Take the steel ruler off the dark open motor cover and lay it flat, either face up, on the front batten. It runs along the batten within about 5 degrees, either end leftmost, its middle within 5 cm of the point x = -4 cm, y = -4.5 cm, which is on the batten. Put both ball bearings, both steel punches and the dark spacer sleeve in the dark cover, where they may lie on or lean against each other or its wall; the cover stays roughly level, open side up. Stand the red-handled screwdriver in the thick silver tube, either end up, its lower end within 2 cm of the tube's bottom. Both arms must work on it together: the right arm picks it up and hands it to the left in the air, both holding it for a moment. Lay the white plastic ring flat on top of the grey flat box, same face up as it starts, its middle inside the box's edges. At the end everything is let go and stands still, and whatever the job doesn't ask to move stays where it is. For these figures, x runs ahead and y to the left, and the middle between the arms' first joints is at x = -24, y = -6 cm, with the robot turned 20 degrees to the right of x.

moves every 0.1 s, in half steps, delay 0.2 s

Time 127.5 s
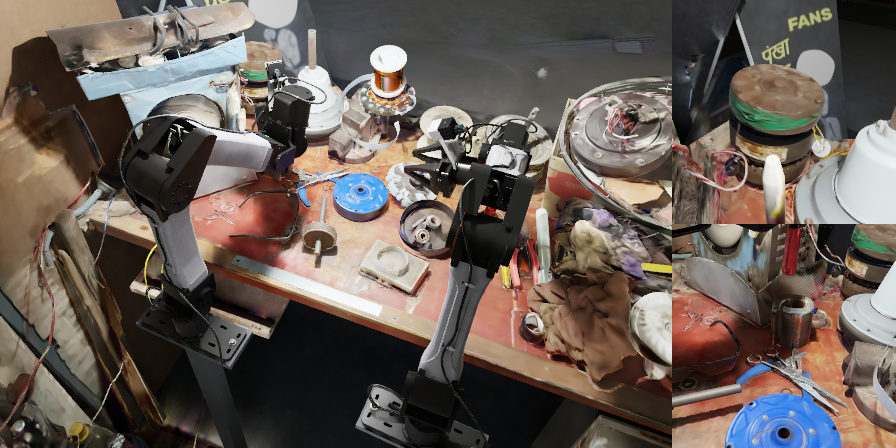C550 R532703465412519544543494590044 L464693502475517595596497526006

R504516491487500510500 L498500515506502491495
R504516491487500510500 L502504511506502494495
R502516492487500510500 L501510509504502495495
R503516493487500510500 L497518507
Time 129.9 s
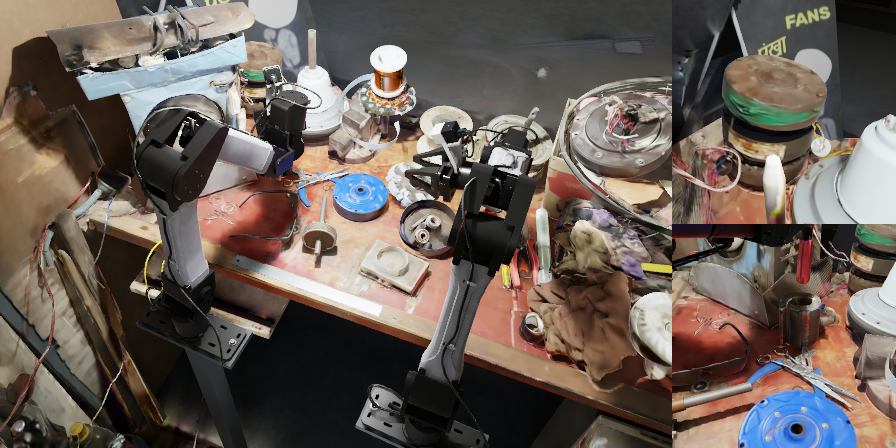C550 R533705464411517543543501590044 L463697506476515596597493525006

L496514498
L496516498
L498516497
L498512497
L498510497
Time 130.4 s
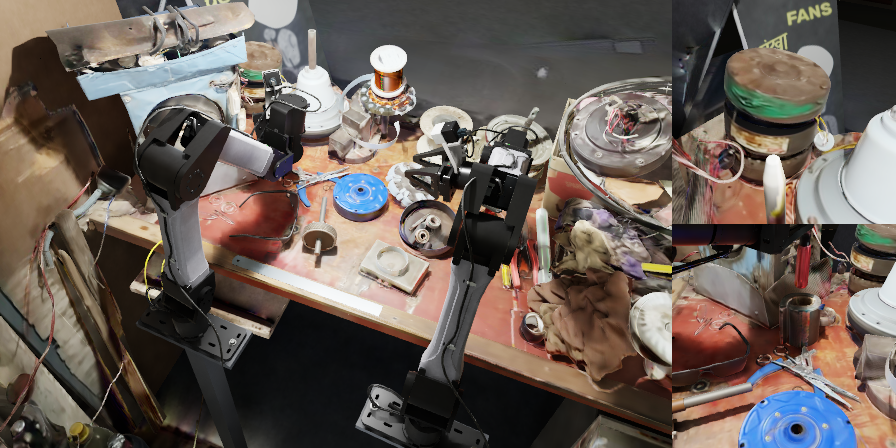C550 R533705464411517543543501590044 L463700505476516596597494525006

L499512498
L498512501
L498512501
L498512501
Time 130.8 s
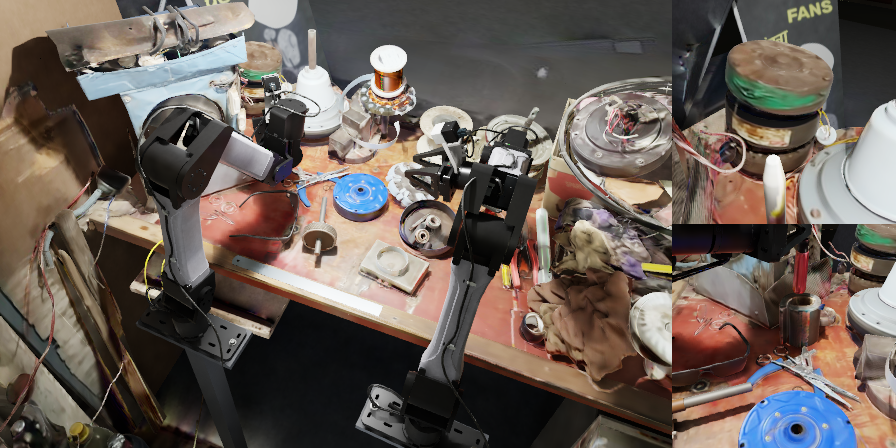C550 R533705464411517543543501590044 L462702505476516596597494525006

L500512500
L502510499
L502512499
L500512500
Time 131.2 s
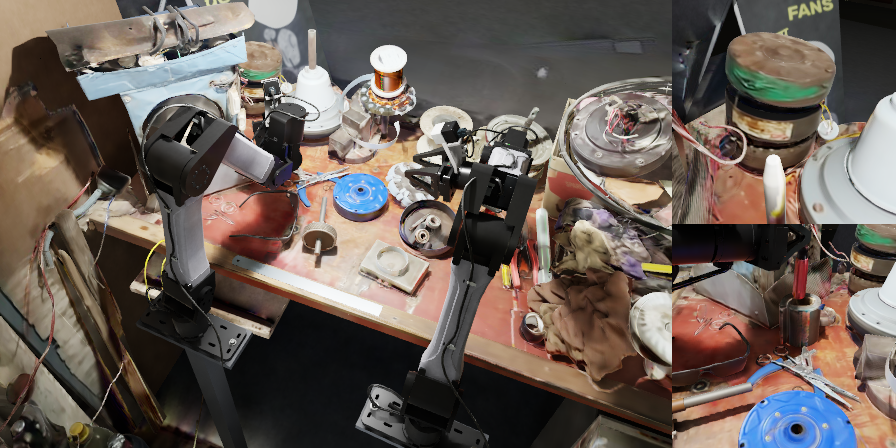C550 R533705464411517543543501590044 L462705505476516596597494525006

L500516500
L499520498
L499524498
L499516498
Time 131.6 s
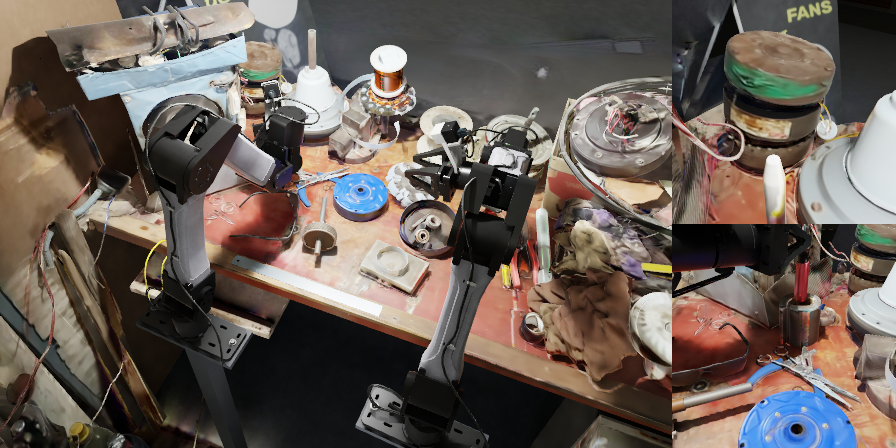C550 R533705464411517543543501590044 L462706505476515596597493525006

L499516498
L499516498
L497514499
L497514499
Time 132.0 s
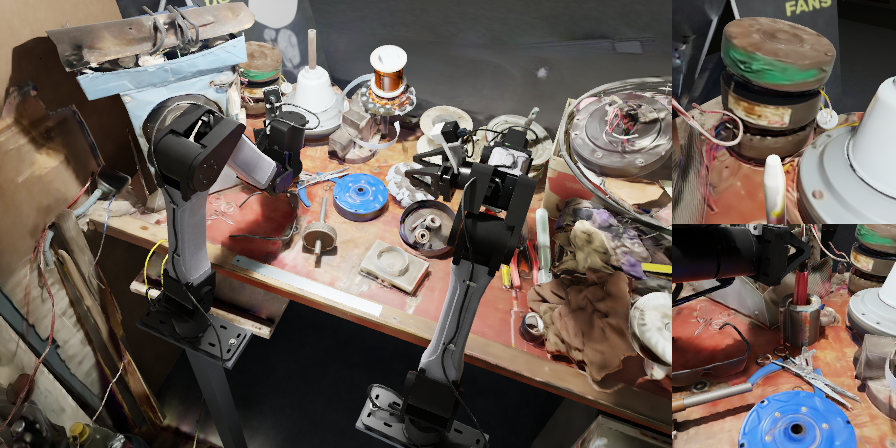C550 R533705464411517543543501590044 L462709505477516596597493524006

L497514499
L497512499
L497514499
L496512498
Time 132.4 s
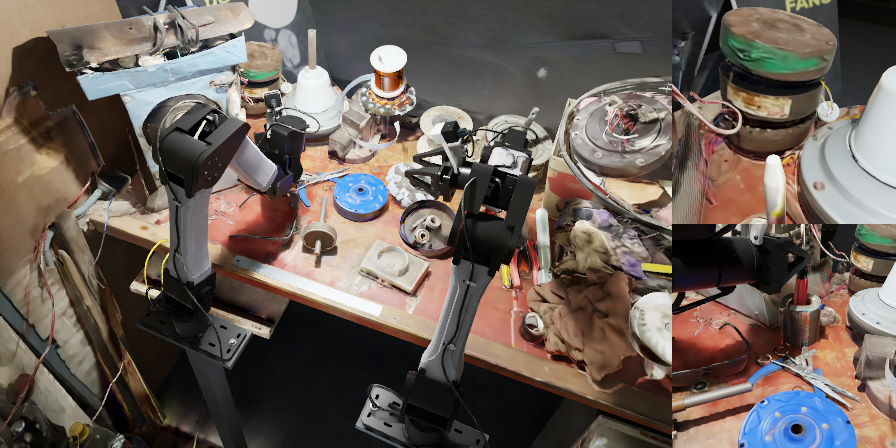C550 R533705464411517543543501590044 L463713505477516596597494524006

L496512498
L496514498
L497514499
L497514499
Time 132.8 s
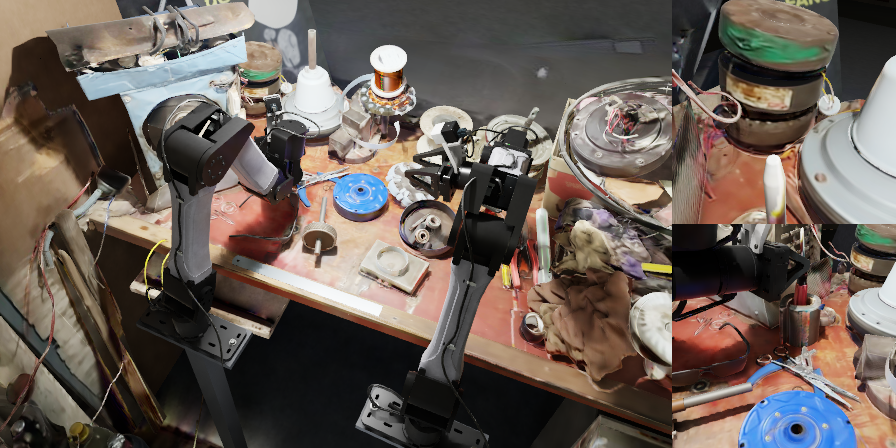C550 R533705464411517543543501590044 L463715505477516596597493524006

L497514499
L497514499
L496512498
L496512498
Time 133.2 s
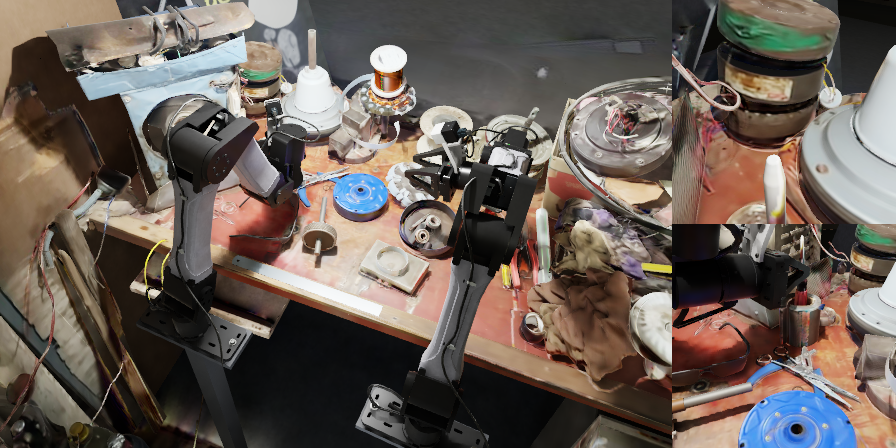C550 R533705464411517543543501590044 L463717505477516596597494524006

L496512498
L497512499
L497516499
L496514498
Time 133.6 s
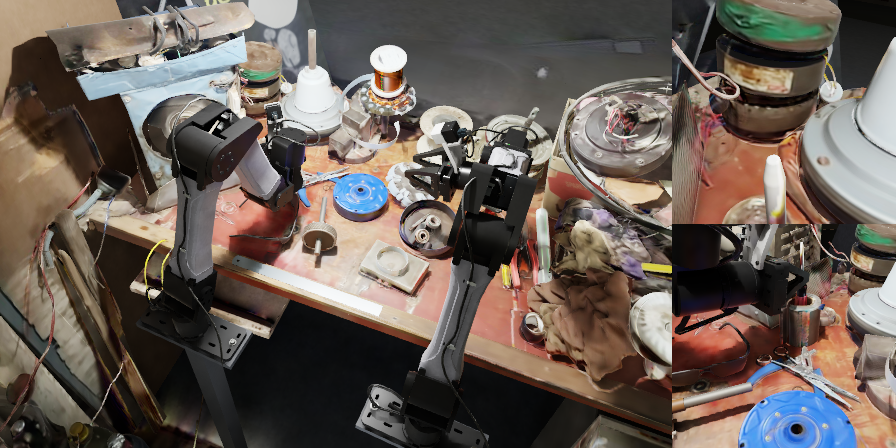C550 R533705464411517543543501590044 L463720505477516596597493524006

L496512498
L496512498
L497514499
L496514498
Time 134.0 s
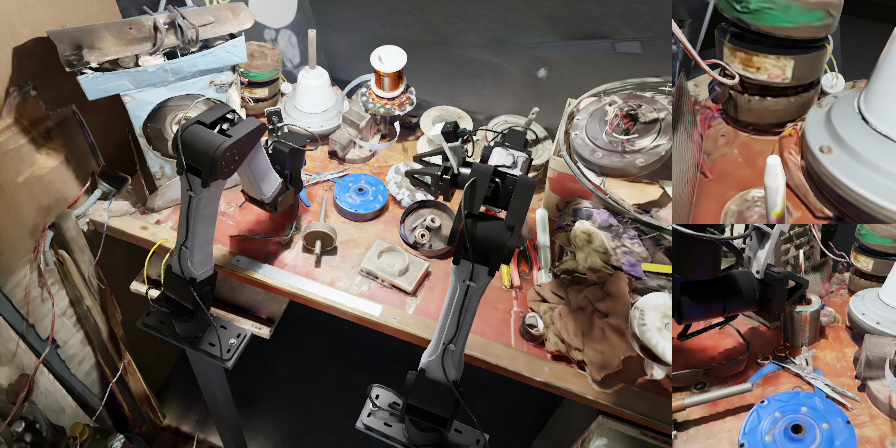C550 R533705464411517543543501590044 L463722505477516596597493524006

L496516498
L496520498
L495522496
L495528496
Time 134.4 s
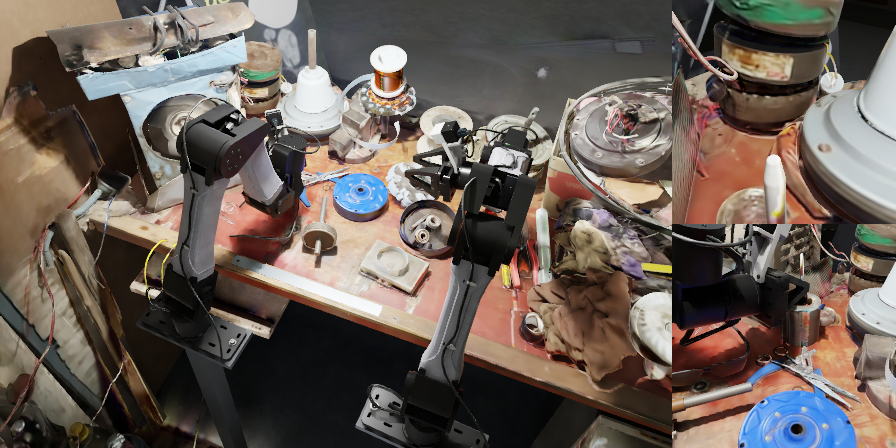C550 R533705464411517543543501590044 L463723505478515596597492524006

L494534494495498503495
L494536494493498504495
L494536494490498506495
L500500500500500500495
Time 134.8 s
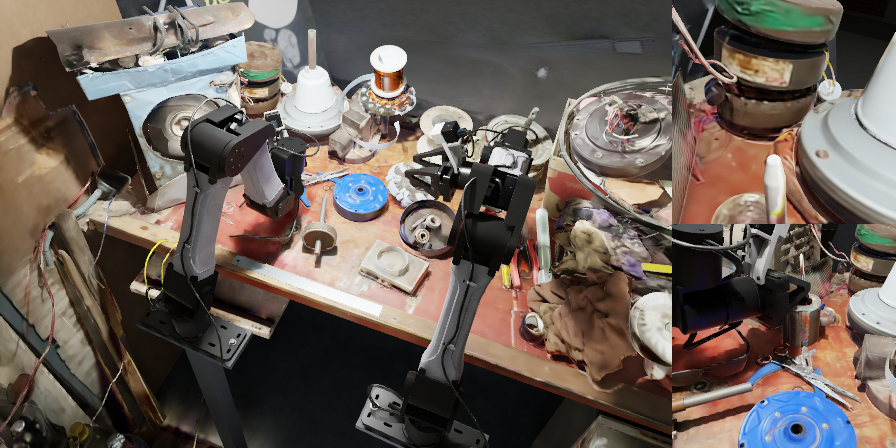C550 R533705464411517543543501590044 L463723505478512597596489524006

hold
hold
hold
L500502500500500500535
L500502500500500500535
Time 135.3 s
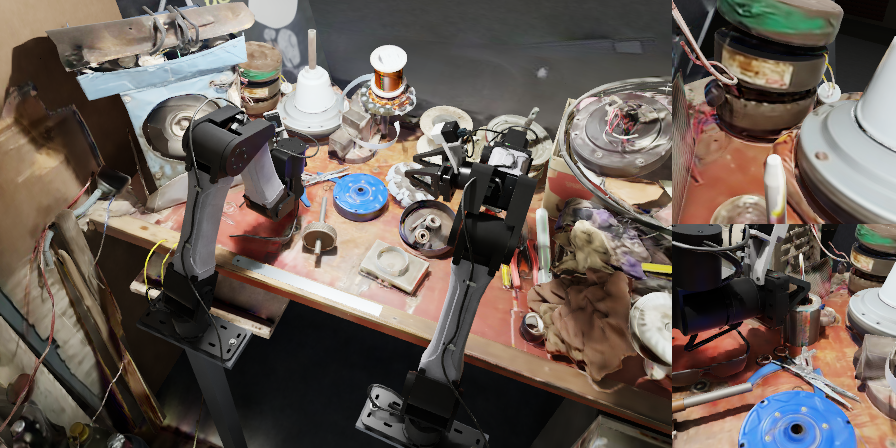C550 R533705464411517543543501590044 L463723505477511597596488524006

L500502500498500501523
L499504498
L499506498
L499506498
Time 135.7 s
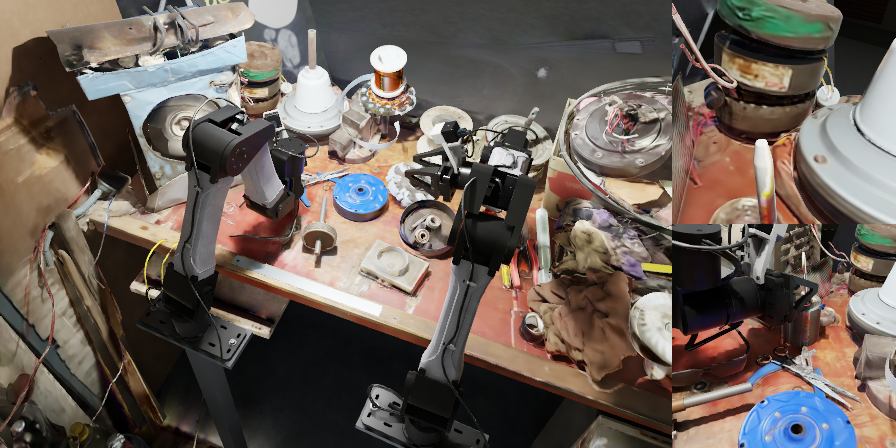C550 R533705464411517543543501590044 L463723505478510597596487524040

L499506498
L499506498
L504500479
L509492457
L515484440
L518466437
L517458447507496496500
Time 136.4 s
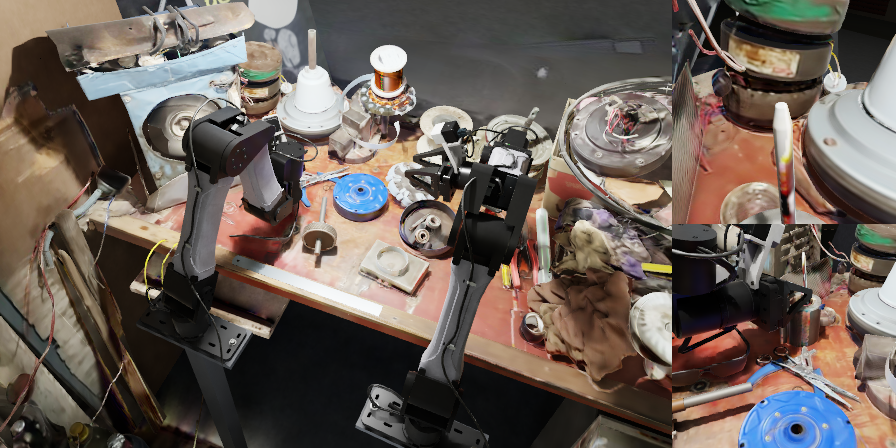C550 R533705464411517543543501590044 L463725501478513597597491523040

L508466455504494495500
L502478461501494497500
L499482472501494497500
L502484476
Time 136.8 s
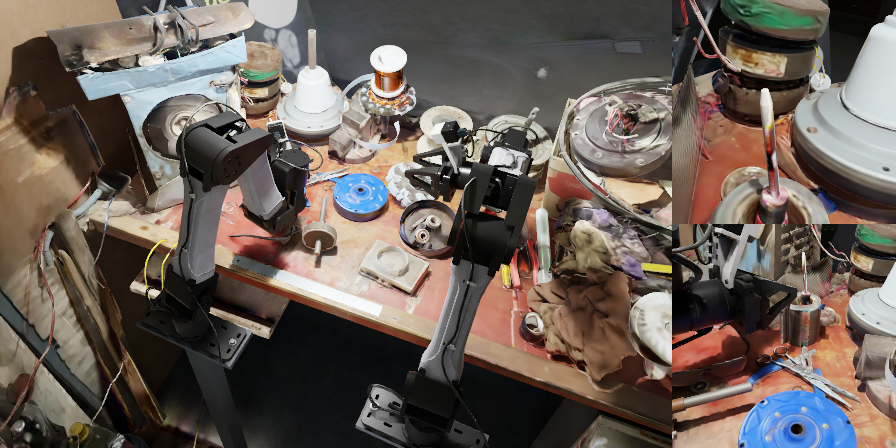C550 R533705464411517543543501590044 L465721494479511597597489522040

L503486477
L503488475
L503484475
L502484476
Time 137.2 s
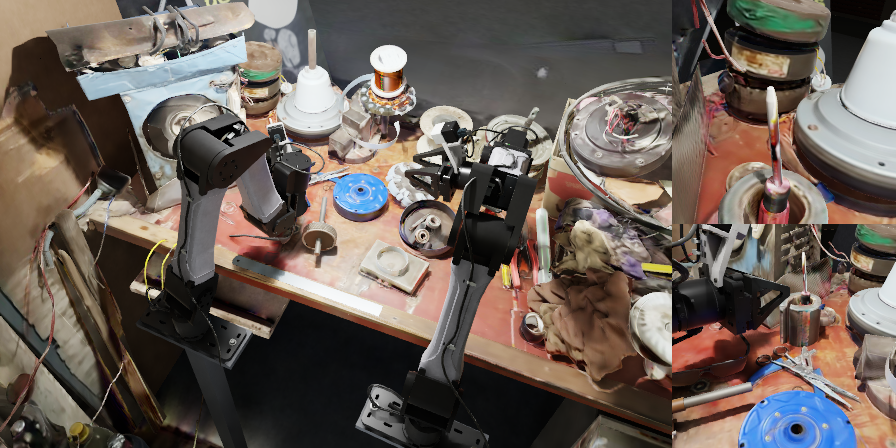C550 R533705464411517543543501590044 L466720492478511597597489523040

L502486476
L500490481
L499492487
L498492489
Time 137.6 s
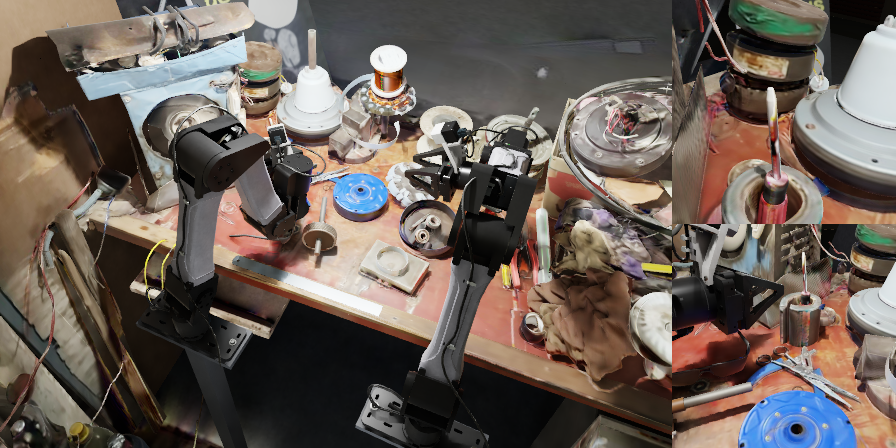C550 R533705464411517543543501590044 L467719489478510597597488523040

L499492491
L499492491
L499492491
L499492491
L499492491
L499492491
L499492491
L500492493
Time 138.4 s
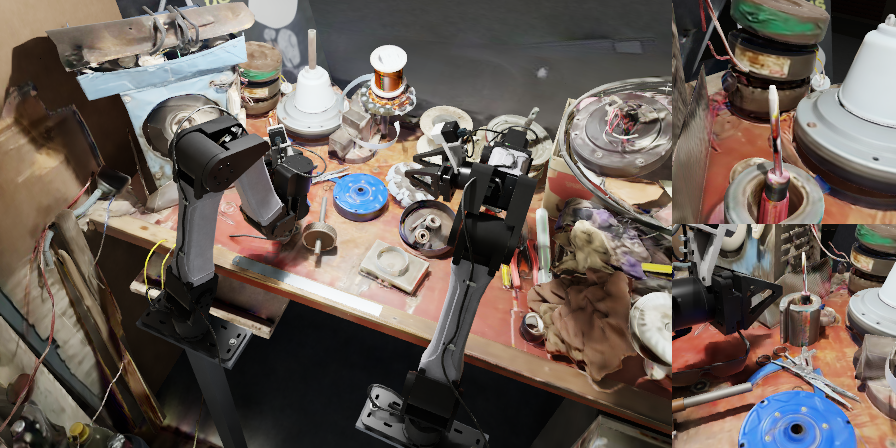C550 R533705464411517543543501590044 L466719489478511597597489523040

L500496496
hold
hold
hold
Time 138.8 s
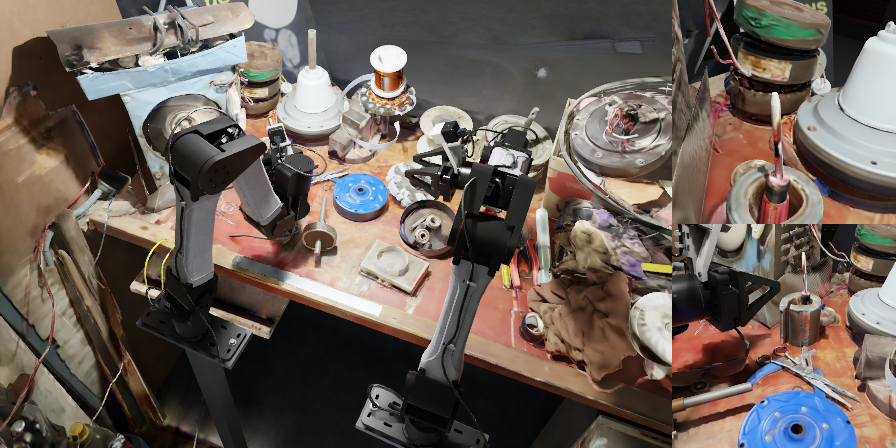C550 R533705464411517543543501590044 L466717488477510597596488524040

hold
hold
hold
hold
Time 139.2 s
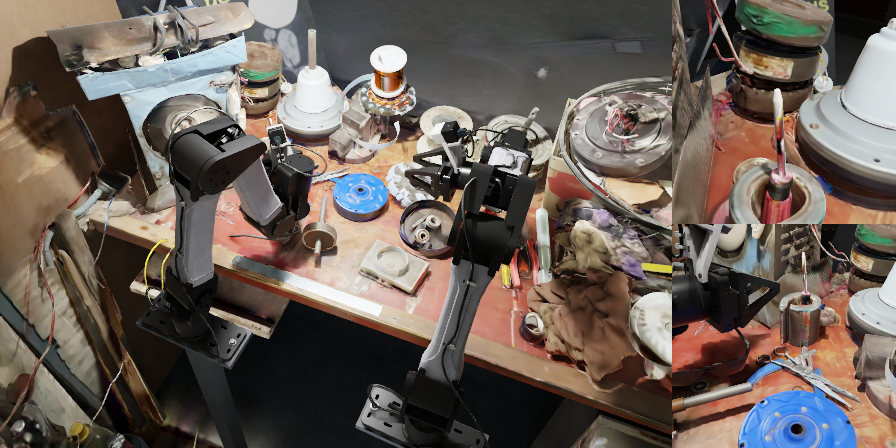C550 R533705464411517543543501590044 L466718488477511597596488525040

hold
hold
hold
hold
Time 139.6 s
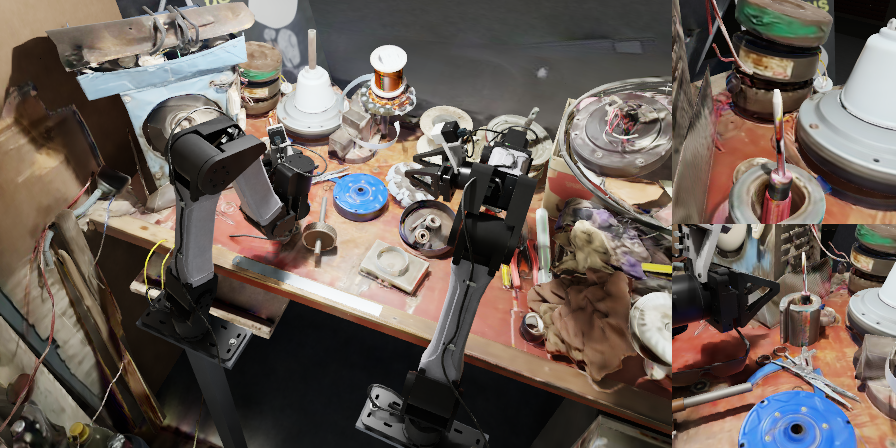C550 R533705464411517543543501590044 L466718488477511597596488524040

hold
hold
hold
hold
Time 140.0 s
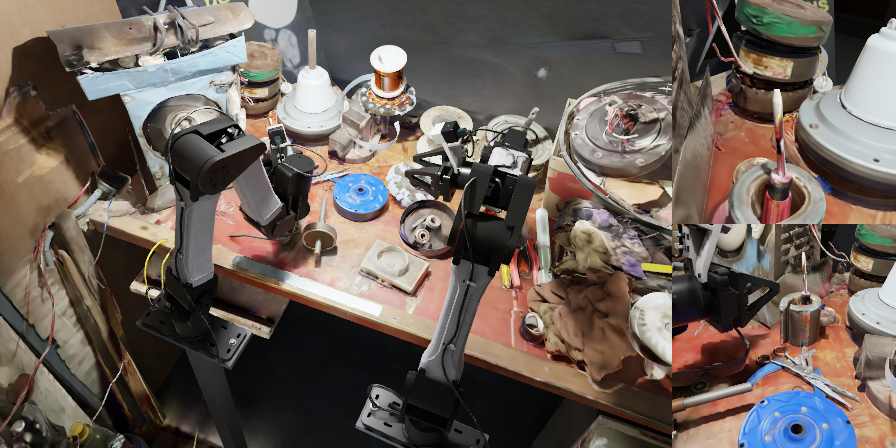C550 R533705464411517543543501590044 L466718488477511597596488524040

hold
hold
hold
hold
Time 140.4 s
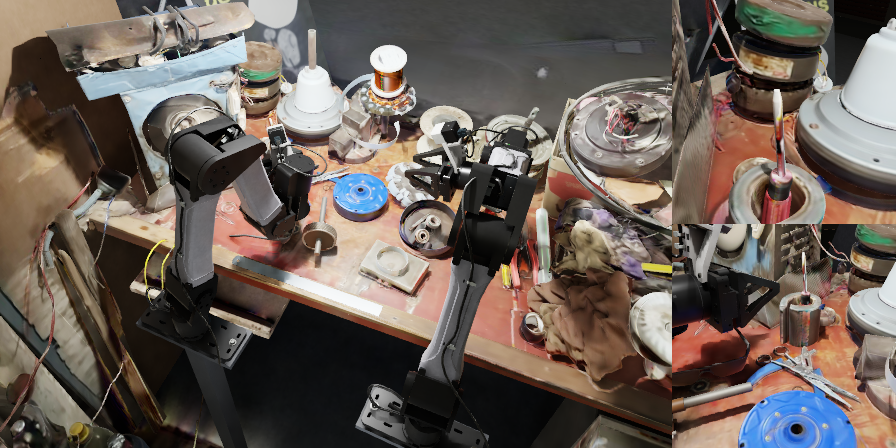C550 R533705464411517543543501590044 L466718488477511597596488524040

done
